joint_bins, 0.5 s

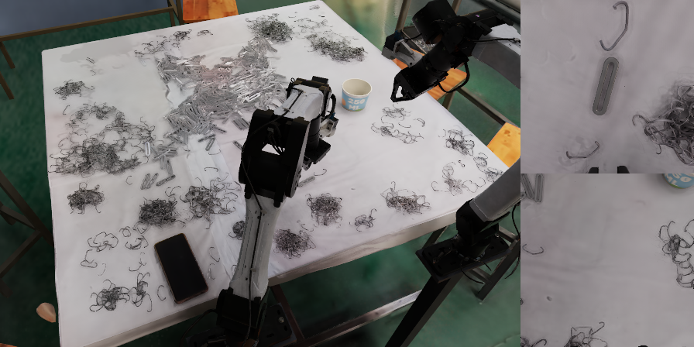R joints 6 80 86 -70 -3 -9, 315 -242 260, 44 10 -89, 25 -97 2, 35. L joints -41 121 103 -65 1 22, 326 -10 94, 9 -8 -99, -89 -45 -4, 12. Camera -293 356 847, 62 -25 -74, -36 -93 0

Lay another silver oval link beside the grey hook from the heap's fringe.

150 147 121 150 130 127 90 141 90 98 129 126 114 36
